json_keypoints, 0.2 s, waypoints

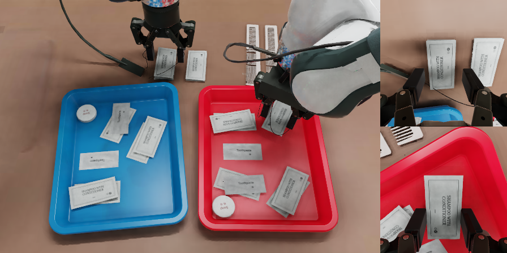R 414 -192 38, 2 0 -100, -49 -87 -1, 46. L 590 58 39, 1 0 -100, -9 -100 0, 59. Camera -3 -5 702, 51 1 -86, 0 -100 -1
{"right": {"points": [412.7, -192.2, 158.1, 430.5, -163.0, 38.5, 398.5, -220.5, 37.8]}, "left": {"points": [588.7, 57.7, 158.8, 586.5, 18.9, 38.6, 593.7, 97.4, 39.0]}}

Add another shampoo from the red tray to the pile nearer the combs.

{"right": {"points": [443.3, -158.8, 183.3, 454.5, -133.8, 63.1, 431.4, -185.1, 63.4]}, "left": {"points": [535.7, 85.5, 179.8, 523.7, 48.6, 59.7, 547.2, 123.0, 59.8]}}
